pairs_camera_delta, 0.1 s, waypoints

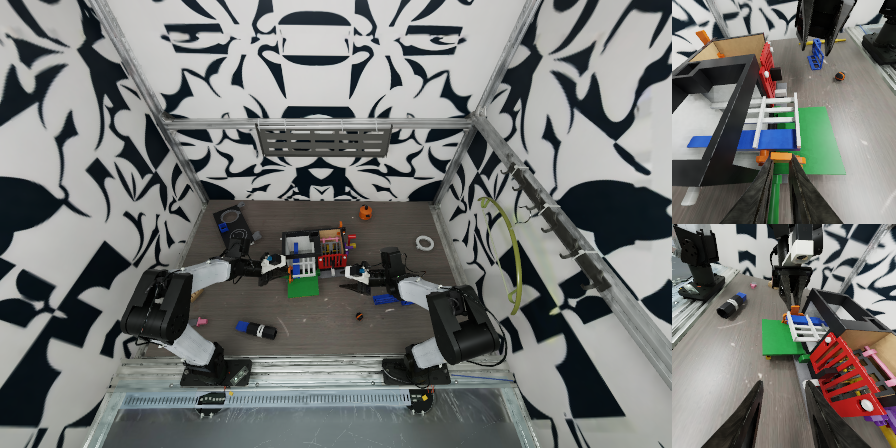R 25 188 843, -93 11 34, 5 -90 43, 43. L -178 170 884, 85 18 49, 10 86 -49, 19. Camera 891, 1 -63 -77

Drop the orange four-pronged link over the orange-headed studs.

R: position x=+0 y=+0 z=+0 rotation rx=+0.4 ry=+0.0 rz=+0.3 grip=-1 | L: position x=+1 y=-4 z=+0 rotation rx=+5.3 ry=-1.3 rz=+0.7 grip=-19
